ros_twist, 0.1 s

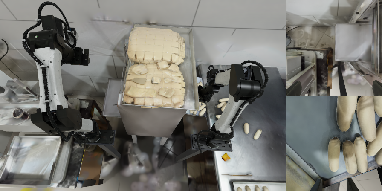R 292 -282 120, 2 28 -96, -54 -80 -25, 32. L 273 363 487, 45 2 -89, 1 -100 -2, 94. Camera -183 43 1047, 46 2 -89, 5 -100 0

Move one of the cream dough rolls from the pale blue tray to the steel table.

right_twist: {linear: {x: 0.005, y: 0.012, z: -0.031}, angular: {x: 0.02, y: 0.02, z: -0.01}}
right_gripper: {position: 0.032}
left_twist: {linear: {x: 0.000, y: 0.000, z: 0.000}, angular: {x: 0.00, y: 0.00, z: 0.00}}
left_gripper: {position: 0.094}
